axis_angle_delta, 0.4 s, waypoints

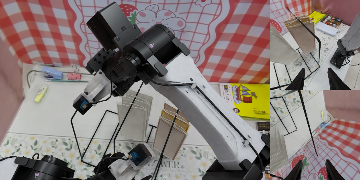R 256 77 337, 35 47 -81, 40 70 59, 48. L 61 -32 256, 52 -63 -58, -79 -61 -5, 46. Camera -87 -29 803, 56 4 -83, 7 -100 0

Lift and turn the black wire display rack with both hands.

right position: -0.1 2.5 -3.8; rotation: -0.50 -0.24 0.83 10.8; gripper: 4.6
left position: 0.4 -1.5 -2.1; rotation: -0.05 0.91 -0.41 2.9; gripper: 4.6
